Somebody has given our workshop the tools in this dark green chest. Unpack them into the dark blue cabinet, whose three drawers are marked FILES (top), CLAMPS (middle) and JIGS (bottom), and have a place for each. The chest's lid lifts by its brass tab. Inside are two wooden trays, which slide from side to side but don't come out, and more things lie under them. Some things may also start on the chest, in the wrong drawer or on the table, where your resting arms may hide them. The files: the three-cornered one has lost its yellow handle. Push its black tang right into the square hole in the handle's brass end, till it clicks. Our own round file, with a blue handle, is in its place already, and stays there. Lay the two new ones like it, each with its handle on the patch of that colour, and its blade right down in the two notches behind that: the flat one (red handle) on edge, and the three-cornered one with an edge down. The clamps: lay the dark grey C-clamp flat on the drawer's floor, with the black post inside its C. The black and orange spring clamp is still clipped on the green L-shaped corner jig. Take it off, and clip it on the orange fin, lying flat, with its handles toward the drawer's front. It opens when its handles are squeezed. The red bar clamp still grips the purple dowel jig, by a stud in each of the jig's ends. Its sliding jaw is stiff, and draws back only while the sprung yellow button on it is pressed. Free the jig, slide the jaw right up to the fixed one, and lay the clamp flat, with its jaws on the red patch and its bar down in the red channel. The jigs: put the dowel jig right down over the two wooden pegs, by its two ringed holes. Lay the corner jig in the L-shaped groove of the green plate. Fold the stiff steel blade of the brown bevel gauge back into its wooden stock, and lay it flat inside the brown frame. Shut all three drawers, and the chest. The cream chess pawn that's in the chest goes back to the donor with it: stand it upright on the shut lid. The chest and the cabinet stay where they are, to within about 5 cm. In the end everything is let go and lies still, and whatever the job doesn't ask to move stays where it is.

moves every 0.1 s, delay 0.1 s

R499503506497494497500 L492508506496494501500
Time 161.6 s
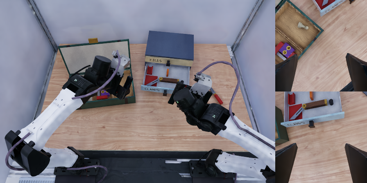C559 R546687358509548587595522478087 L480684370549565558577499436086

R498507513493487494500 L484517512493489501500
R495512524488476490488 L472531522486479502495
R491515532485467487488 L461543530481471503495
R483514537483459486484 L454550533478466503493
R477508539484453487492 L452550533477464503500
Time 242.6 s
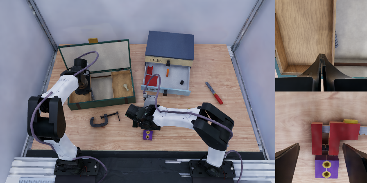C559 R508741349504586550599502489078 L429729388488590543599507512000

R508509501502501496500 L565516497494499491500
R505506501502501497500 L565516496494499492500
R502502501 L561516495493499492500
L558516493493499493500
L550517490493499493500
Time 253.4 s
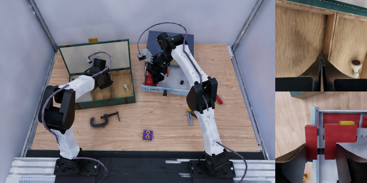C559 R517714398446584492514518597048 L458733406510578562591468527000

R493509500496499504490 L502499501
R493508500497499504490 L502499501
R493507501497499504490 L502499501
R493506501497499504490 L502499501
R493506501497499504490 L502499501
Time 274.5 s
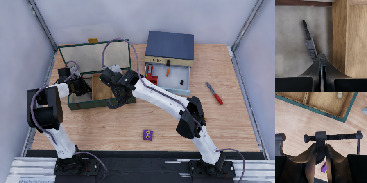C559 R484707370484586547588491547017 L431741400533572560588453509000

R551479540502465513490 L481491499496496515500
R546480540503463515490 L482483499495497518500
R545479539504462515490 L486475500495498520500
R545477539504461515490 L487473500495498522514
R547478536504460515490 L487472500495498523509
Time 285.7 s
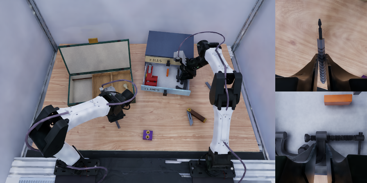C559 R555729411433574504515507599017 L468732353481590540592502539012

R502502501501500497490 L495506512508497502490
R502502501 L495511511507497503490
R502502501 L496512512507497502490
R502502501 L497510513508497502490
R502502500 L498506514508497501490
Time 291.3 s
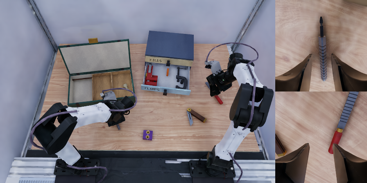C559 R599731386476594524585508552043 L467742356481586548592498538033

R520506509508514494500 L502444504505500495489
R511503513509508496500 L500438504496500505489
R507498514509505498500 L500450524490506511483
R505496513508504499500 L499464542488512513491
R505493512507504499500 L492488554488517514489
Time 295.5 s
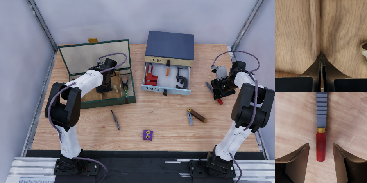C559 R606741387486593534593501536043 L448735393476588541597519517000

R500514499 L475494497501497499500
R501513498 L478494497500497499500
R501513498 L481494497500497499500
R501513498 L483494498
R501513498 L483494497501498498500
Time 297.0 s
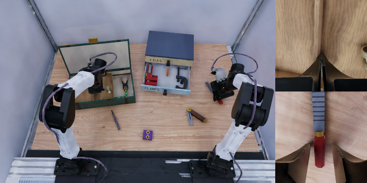C559 R607745387488594533594500534040 L438735392474588540596518522000

L493494498
L496494499
L499495499
L500496499
hold
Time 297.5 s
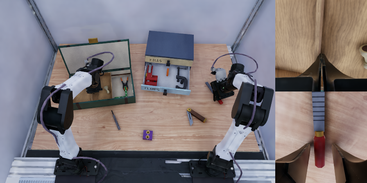C559 R607745387488594533594500534040 L436734392475588541596517523000

hold
hold
hold
R499499500500500501469
R499500500500500501469
R499499500500500501479
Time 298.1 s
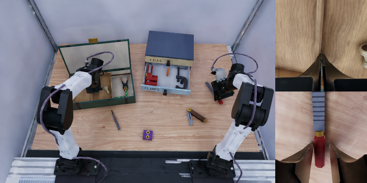C559 R607745387488594533594500534024 L436733392475588541596517523000

R499499500500500501492
R499499500500500501492
R499500500500500501492
R500489500 L505495502
R499478500 L508490503501499500500
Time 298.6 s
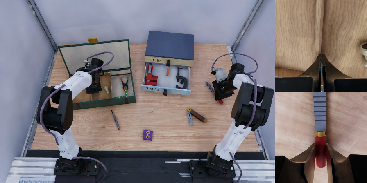C559 R607745387488594533594500534018 L436733392475588540596517522000

R488471482499503500490 L509472503501499498500
R476466468499506499490 L510457505503499497500
R464466450499509498490 L519450507504500495514
R458470438497512498490 L528451507504500494506
R459479433495514497490 L552468507501503490510
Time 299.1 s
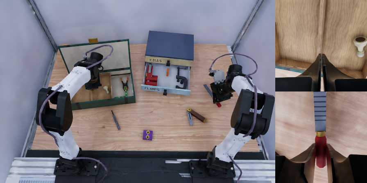C559 R598737377488594531595502531018 L437722393475588540596517524005

R461485432494517497490 L571486506497505486500
R461489432493518497490 L585502507495506483515
R460489432494519497490 L592514507492506481510
R454491440496521497490 L587524506492505482510
R448494446497523496490 L583528507493503483500
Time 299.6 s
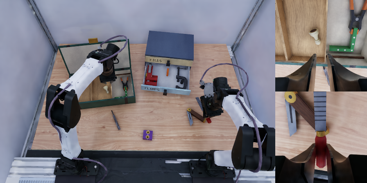C559 R579730352492596527598503519018 L462715396489591541599505516020

R441500461499526496490 L559533505495501487500
R438504474502529496490 L537537503497500490500
R437507486505533496490 L520536503499499492500
R436507496509535495490 L515536505500499493500
R450510506511532496490 L515532507501500494500
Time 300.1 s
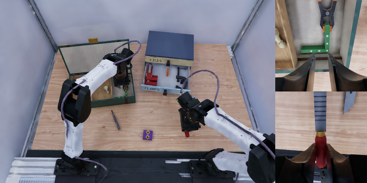C559 R551731335499597525600500505018 L476726395497594535599498514022

R462510515514528498490 L515528509502500494500
R482512519513522500490 L514526507501500494500
R493513520512516500490 L512523506500500495500
R497511519510510500490 L512519505500500495500
R501511515509506499490 L512516505500500495500
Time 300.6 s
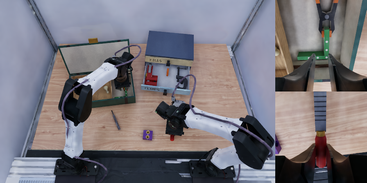C559 R538737335507596528598498482018 L477731396498593536599497514022

R504508511507504498490 L511515503500500495500
R505505510506502497490 L511514503499500496500
R505503509506502497490 L511514502499501496500
R505502509506502497490 L511513502499501496500
R506502509506502497490 L509512502499500496500
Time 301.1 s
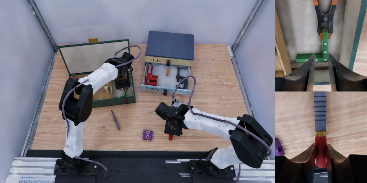C559 R537738336506595530598500479018 L478732397499593537599496514022

R506502508506502496490 L506508501499500497500
R506502507505501497490 L504504500
R504501505503501497490
R503501503
R501500502
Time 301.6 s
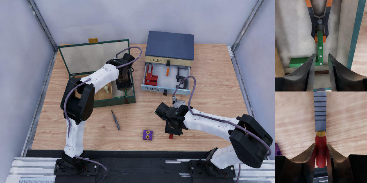C559 R539739338509594534597498478018 L480735398502593536599492514022

hold
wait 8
R499502500 L499501497
R499506500500499501490 L500502495
R499510500 L500504496
R499514500 L502502499
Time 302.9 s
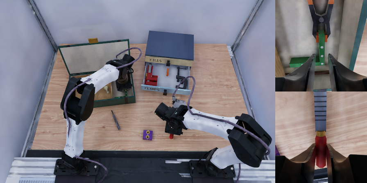C559 R539740338510593534597498477018 L479736396501594534599493514022

R501515498 L503502502
R502514496 L504504503503500499500
R502509497 L504506504503501499500
R502507497 L505506504503501499500
R503506497 L505504506503500499500
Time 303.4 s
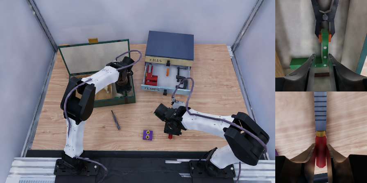C559 R538742339510593535597498477018 L478739395501594533599494514022

R503506496 L505505505503500499500
R504506495 L505507504
R504506495 L504508503
R503505496 L504508504
R501502497 L505505504
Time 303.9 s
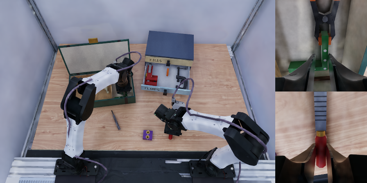C559 R539743338510593535597498477018 L479741395501594534599493514022

L504503504
L504502503
L504502503
L504501503
L504501503
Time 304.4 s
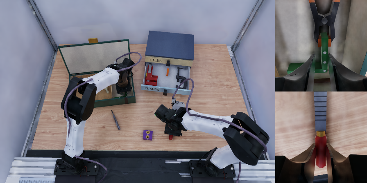C559 R539744338510593535597498478018 L479742396502594535599493514022

L503501502
L502501502
hold
hold
hold
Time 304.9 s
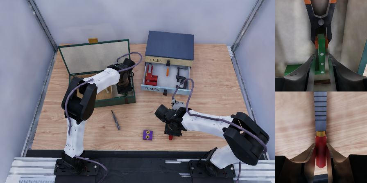C559 R539744338510593534598498478018 L480742396502593536599492514022

hold
R500500500501500500520 L500500500500500501477
R501500500500500500520 L500500500500500500477
R500500500501500500517 L500500500500500500487
L500501500500500499491
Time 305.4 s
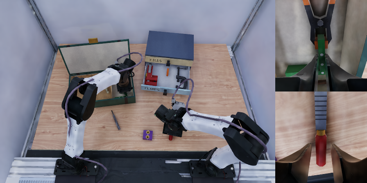C559 R539744338510593534598498478036 L480742396501593537599494514010

L500501500499500499491
L500501500499500499491
hold
R501492501 L500496500501501498491
R501484501 L501490499
R501471501 L502478499504501496491
R501459501 L502465499507501495491
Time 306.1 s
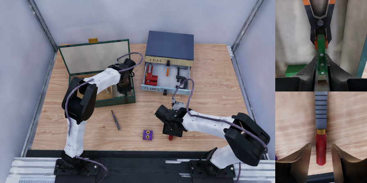C559 R539743338509593535598498478036 L480742396501593537599494514010

R503459504497489499500 L502451500508501494491
R509466503493478498500 L502439500509501494491
R517478500488465495500 L502432502508501495491
R520484499485459494500 L502429502506501497491
R517484499485453496500 L504425498504504498491
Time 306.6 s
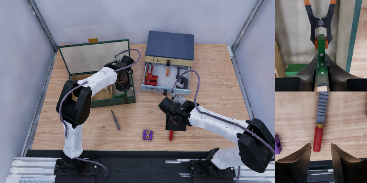C559 R541732339504595532600497496036 L480731396504591541599490513010

R514483500486450498500 L504425491502508499491
R513483500488448499500 L506435474500521501491
R513482500489447500500 L509445461499533503491
R513481501491447502500 L513459452498544503491
R514480502493447504500 L516466453499549503491
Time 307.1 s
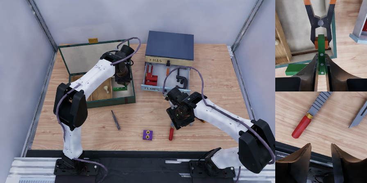C559 R548728341495598518587495549036 L482715392510591539599490498010

R514479502495447507500 L515473456500551502491
R513477501497447509500 L513479456500552502491
R511474502500447512500 L512484455499552501491
R510472502502447514500 L513486454499553501491
R508474501502450515500 L513489454500553500491
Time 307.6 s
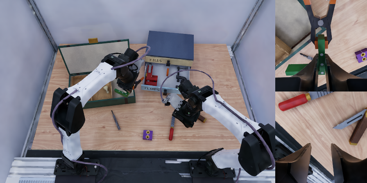C559 R556722342483598508546501589036 L488711379525593525584493445010

R507475500502453515500 L513492453500553500491
R503479499501459514500 L513504451500553499491
R500481498501465513500 L513513452500552498491
R496484496500473512500 L511532457500544496491
R495487496499479511500 L512545467502535493491
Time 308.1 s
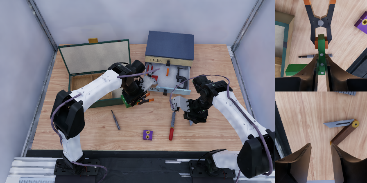C559 R561717345471596500501500600036 L492718362529596503540491409010

R494490496498486509500 L512542481503524491491
R493491496497492507500 L515533493505516490491
R492492497497496506500 L519516503507510489491
R492493497497498506500 L519511505506507490491
R492494497497499506500 L514507502503506493491
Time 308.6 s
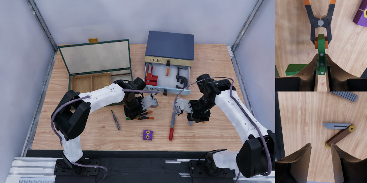C559 R562715344468595497487498599036 L492736355531595496519490402010

R492494497497499506500 L511505500501505494491
R494495498497500505500 L509502498500505495491
R496496498497500504500 L507499496500504496491
R498499498 L507497496499504496491
R499500498 L506496496499504497491
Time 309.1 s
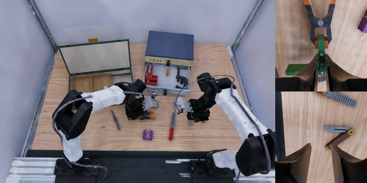C559 R560714344464593495486500599036 L494739356533594498517492402010

L506496495499504497491
L505496495499504497491
L505496495499503497491
L504496496499503498491
L502497498
